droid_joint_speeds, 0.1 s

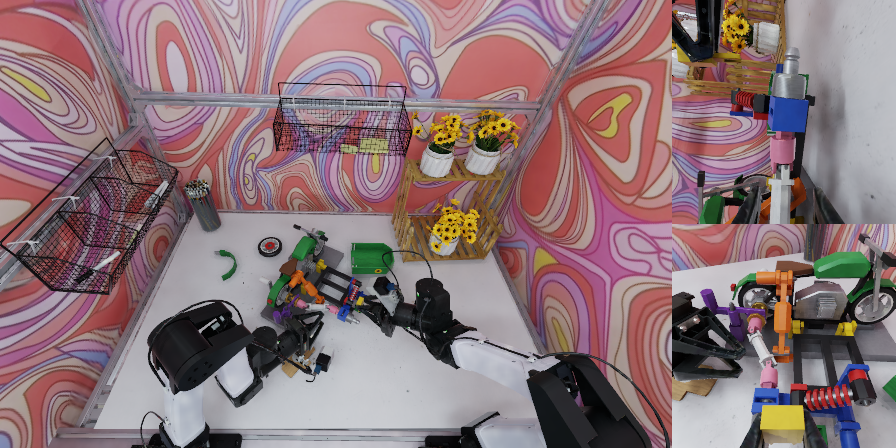R joints 23 79 29 25 -37 -17, 290 -69 135, 42 84 -33, 90 -44 2, 21. L joints -42 110 13 87 5 82, 277 44 71, 68 -71 -16, -21 1 -98, 31. Camera -90 15 818, 70 -1 -72, 0 -100 2

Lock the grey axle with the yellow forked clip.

[0.17, 0.19, -0.12, 0.55, 0.14, 0.19, 1.00, 0.01, 0.00, -0.01, 0.00, 0.01, 0.00, 0.67]
